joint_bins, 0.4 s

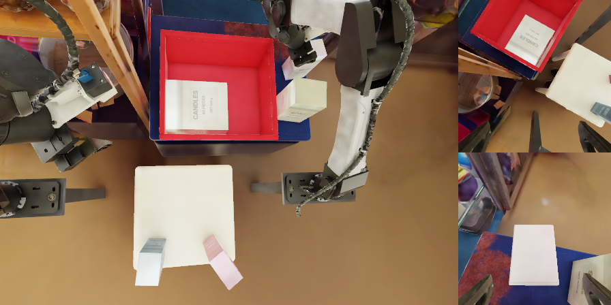R joints 15 138 91 -47 50 94, 433 -385 592, 16 -75 -64, -97 -22 2, 92. L joints -60 60 60 -60 0 0, 128 151 812, 25 -42 -87, -87 -50 0, 93. Camera 10 -2 1257, 14 -18 -97, -3 -98 18

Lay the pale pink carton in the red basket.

125 142 122 161 128 122 250 128 128 128 128 128 128 255
